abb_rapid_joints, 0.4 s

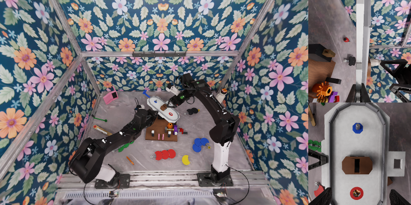R joints 22 117 126 -74 -27 -17, 406 -60 236, 15 56 -82, 73 -62 -29, 78. L joints -35 82 45 19 2 -79, 361 39 198, 75 -58 -33, 15 -34 93, 6. Camera -119 62 883, 64 -1 -77, -1 -100 0
T_ROB_R: MoveAbsJ [22.1,116.8,125.6,-74.1,-26.7,-17.0], vmax, fine, tool0;
T_ROB_R: g_MoveTo 77.9;
T_ROB_L: MoveAbsJ [-35.3,82.5,45.1,19.1,1.9,-79.1], vmax, fine, tool0;
T_ROB_L: g_MoveTo 6.2;

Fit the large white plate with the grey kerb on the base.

T_ROB_R: MoveAbsJ [22.5,117.3,126.0,-73.6,-27.9,-16.6], vmax, fine, tool0;
T_ROB_R: g_MoveTo 78.2;
T_ROB_L: MoveAbsJ [-35.9,83.3,44.9,23.9,2.6,-77.8], vmax, fine, tool0;
T_ROB_L: g_MoveTo 0.0;
